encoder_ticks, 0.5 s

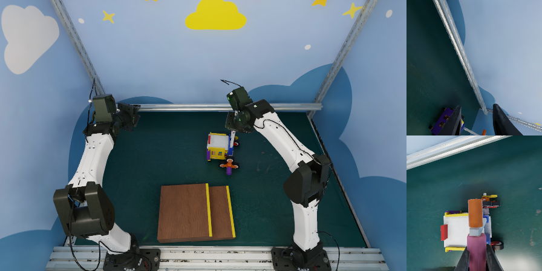R joints 29 118 122 -63 9 38, 460 -87 227, 52 10 -85, -15 -97 -20, 20. L joints 8 92 84 -22 23 -72, 483 311 295, 84 -26 -47, 42 -22 88, 35. Camera -126 36 892, 63 1 -78, 0 -100 -1
2382,3394,3441,1327,2148,2476,20,2141,3093,3003,1796,2310,1227,35

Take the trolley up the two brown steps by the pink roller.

2364,3331,3357,1275,2278,2707,0,2141,3093,3003,1796,2310,1227,35
